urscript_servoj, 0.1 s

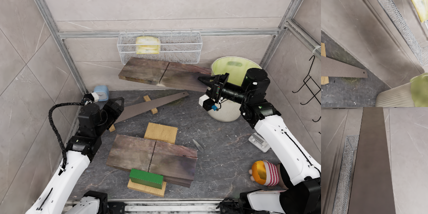R joints 12 76 74 -2 -44 -93, 367 -112 427, 56 83 -5, 4 3 100, 19. L joints -10 55 49 -8 7 -57, 346 222 324, 92 -29 -25, 5 -56 83, 53. Camera -134 34 876, 64 1 -77, 0 -100 -2
servoj([0.2050, 1.3210, 1.2832, -0.0380, -0.7715, -1.6148]) # right
rq_move(203) # right
servoj([-0.1680, 0.9637, 0.8505, -0.1405, 0.1177, -0.9891]) # left
rq_move(111) # left

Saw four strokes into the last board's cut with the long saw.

servoj([0.1985, 1.2959, 1.2174, 0.0632, -0.7965, -1.6013]) # right
rq_move(255) # right
servoj([0.1066, 1.1321, 0.8428, -0.3137, 0.4187, -0.5948]) # left
rq_move(113) # left
